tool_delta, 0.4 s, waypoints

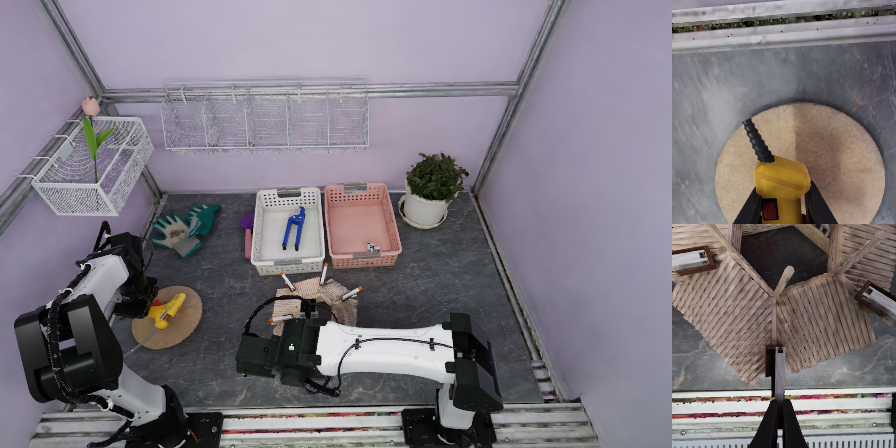R -56 728 238, 2 94 34, 100 -2 -1, 6. L -502 807 389, -28 96 1, 4 0 100, 29. Camera 874, 0 77 64, 100 0 0

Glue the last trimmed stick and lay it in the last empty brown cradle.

R501500485508501503494 L499500500500500500471
